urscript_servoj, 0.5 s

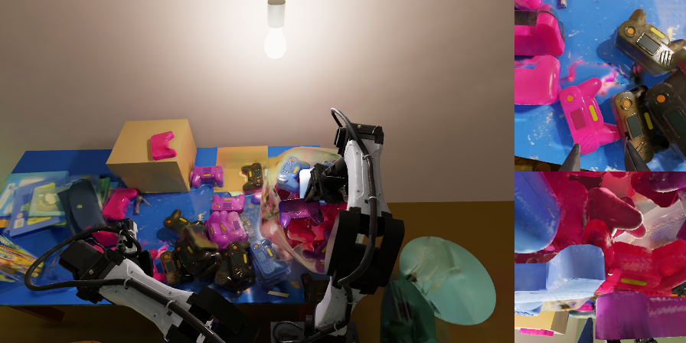R joints -13 101 98 -91 -27 73, 316 -132 198, 5 47 -88, -100 -4 -7, 8. L joints 63 62 45 -51 27 46, 173 313 126, 56 9 -82, 19 -98 2, 34. Camera -105 -8 817, 64 2 -77, 0 -100 -3
servoj([-0.2240, 1.7680, 1.7134, -1.5861, -0.4750, 1.2784]) # right
rq_move(233) # right
servoj([1.0929, 1.0800, 0.7838, -0.8903, 0.4733, 0.8083]) # left
rq_move(162) # left

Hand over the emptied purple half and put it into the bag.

servoj([-0.2306, 1.8159, 1.7073, -1.5983, -0.4581, 1.2604]) # right
rq_move(255) # right
servoj([1.1636, 1.0806, 0.6800, -0.7718, 0.4151, 0.6334]) # left
rq_move(161) # left
